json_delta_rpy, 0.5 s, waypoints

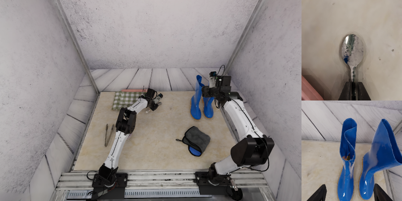R 456 -318 313, 83 -6 -56, 0 -99 10, 68. L 557 17 21, 44 -37 -82, -78 -61 -13, 9. Camera -149 63 886, 67 0 -75, -1 -100 0

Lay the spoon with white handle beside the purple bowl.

{"right": {"position": {"x": -0.2, "y": -0.1, "z": 0.2}}, "left": {"position": {"x": -38.5, "y": 9.1, "z": 50.2}, "rotation": {"roll": -1.1, "pitch": -1.7, "yaw": 4.4}, "grip": 0.00}}
